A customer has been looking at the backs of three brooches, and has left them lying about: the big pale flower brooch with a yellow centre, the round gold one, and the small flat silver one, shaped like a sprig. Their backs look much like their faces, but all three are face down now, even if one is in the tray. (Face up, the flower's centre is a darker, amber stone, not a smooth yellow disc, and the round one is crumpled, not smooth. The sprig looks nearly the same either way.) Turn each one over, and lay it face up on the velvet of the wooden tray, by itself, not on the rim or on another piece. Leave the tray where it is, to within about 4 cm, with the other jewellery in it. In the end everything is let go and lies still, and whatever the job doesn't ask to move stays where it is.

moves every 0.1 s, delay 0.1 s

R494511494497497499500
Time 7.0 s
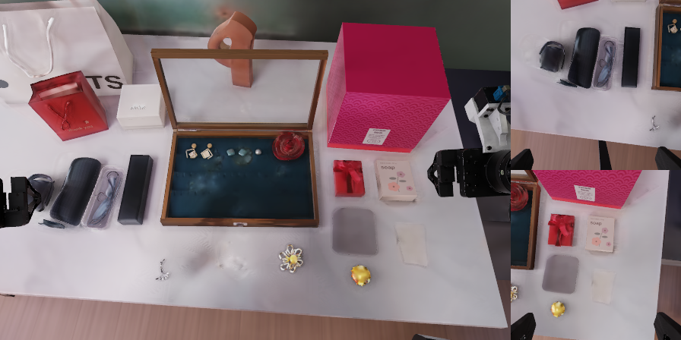C561 R580631317497589545600501505095 L405630309499588547600498506095

R488523488494495499500
R479538479491491498494
R475545474490489496494
R473548472489487495494
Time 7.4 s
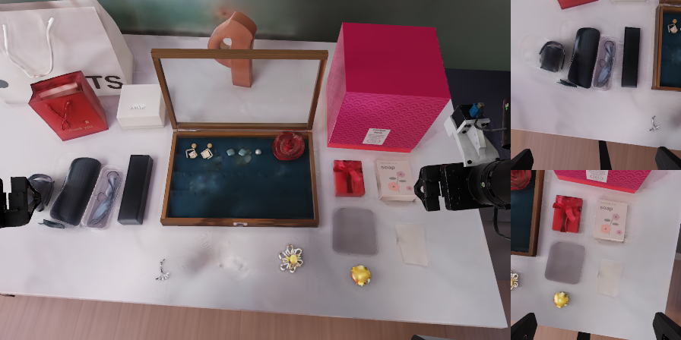C561 R575641313494593536599502511091 L405630309499588547600498506095

R474549473489487495500
R475550474489488495495
R476551474489489495500
R476551474489489495494
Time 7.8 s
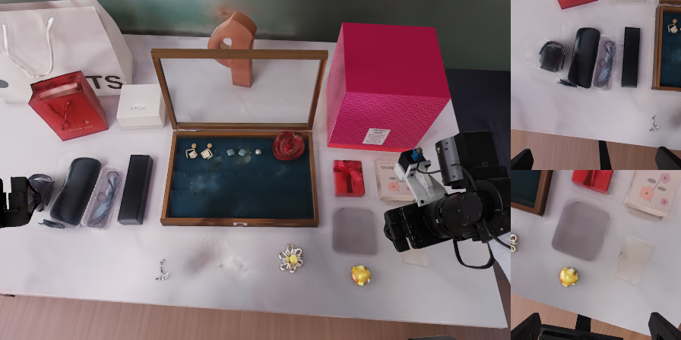C561 R565658302493598520596501528085 L405630309499588547600498506095

R476551475489490495500
R480549479490491495495
R483547483491492496500
R490541491492494497495
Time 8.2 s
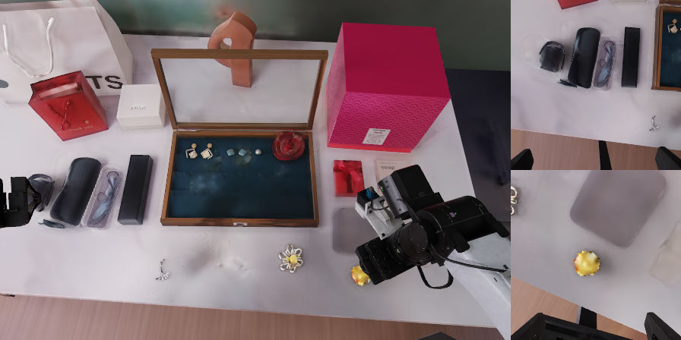C561 R557676292496600506591501542079 L405630309499588547600498506095

R494536495493495497500
R497527499497497498495
R498522500499497499500
R500513500
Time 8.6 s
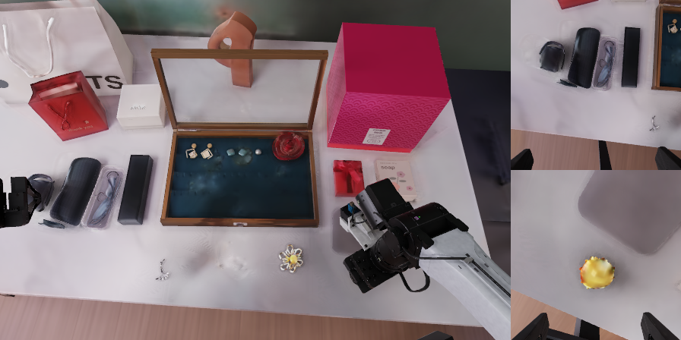C561 R555687291498600499589502546073 L405630309499588547600498506095

R501507499
R501503498
R502502496498499499500
R502502495497499498500
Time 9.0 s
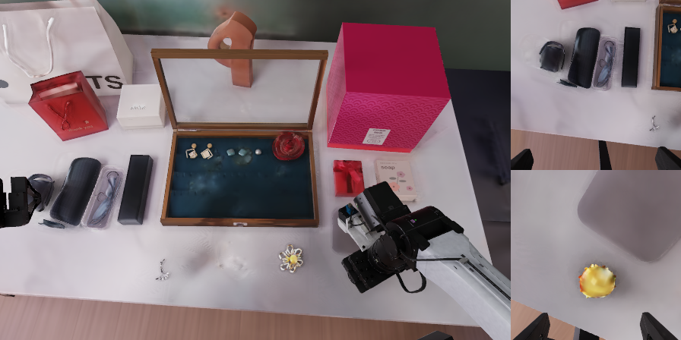C561 R555689292498600501589502546073 L405630309499588547600498506095

R502502495497499498500
R502502496498499499500
R502501497
R501500497
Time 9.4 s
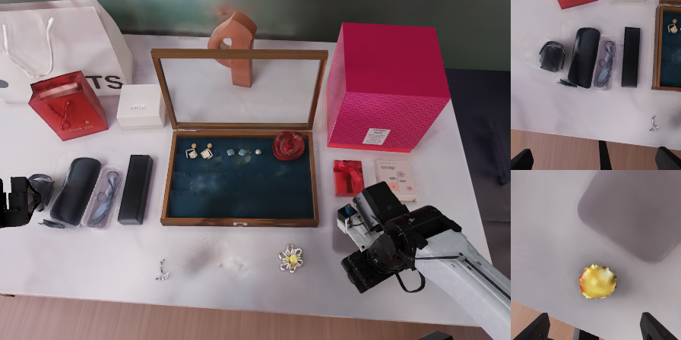C561 R555689291498600500588502547073 L405630309499588547600498506095

R501499498
hold
hold
hold
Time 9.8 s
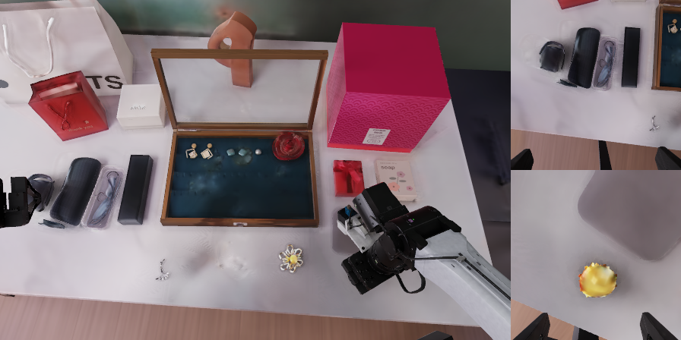C561 R555690291499600499588502547073 L405630309499588547600498506095

hold
hold
hold
R500510503
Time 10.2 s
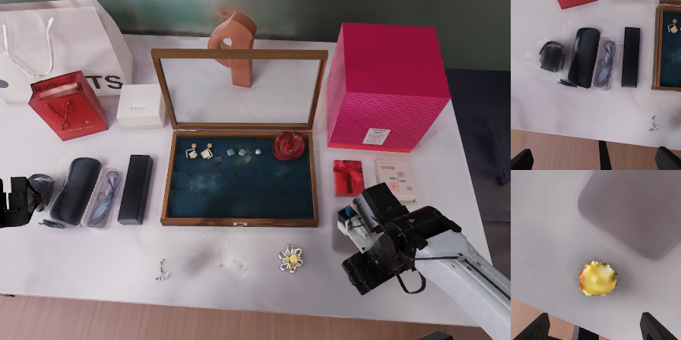C561 R555690290499600499588502547073 L405630309499588547600498506095

R500519504
R500524505
R499523507
R498519510
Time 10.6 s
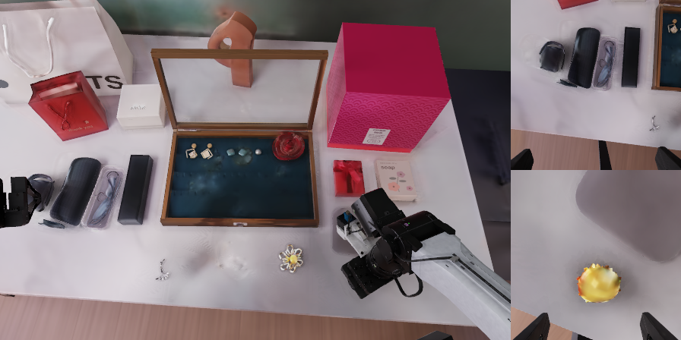C561 R556694289499600497588502548073 L405630309499588547600498506095

R497516510
R497514509
R498511507
R499511506
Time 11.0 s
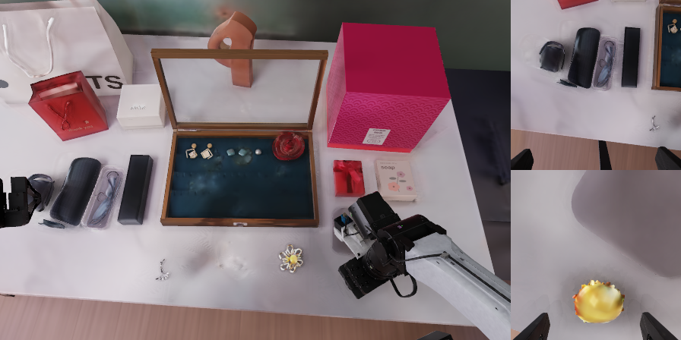C561 R555699290499600498588502548073 L405630309499588547600498506095

R499511505
R499512505
R499511505
R499509505
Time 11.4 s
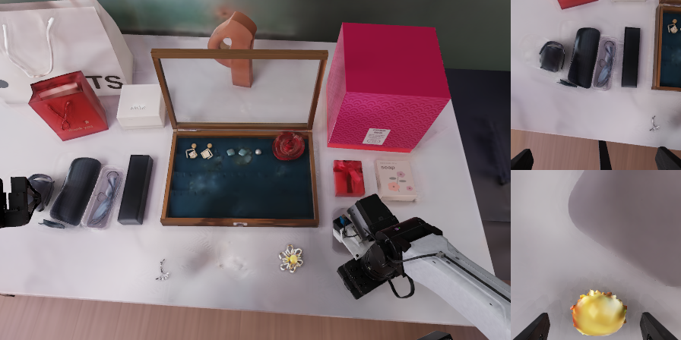C561 R555701290499600498588502548073 L405630309499588547600498506095

R499506504
R499504504
R500504503
R500504503
